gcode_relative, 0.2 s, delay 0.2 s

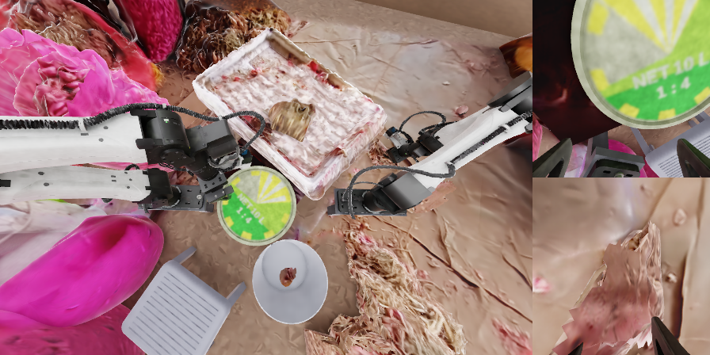R 273 -568 128, 33 0 -94, 51 -84 18, 49. L 38 144 401, -13 -14 -98, -87 -45 18, 94. Camera -82 1 896, 27 2 -96, 3 -100 -2

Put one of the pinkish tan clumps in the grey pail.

T1 G91 G1 X-0.1 Y0.8 Z-0.3 A0.5 B0.3 C-0.1 S18.3
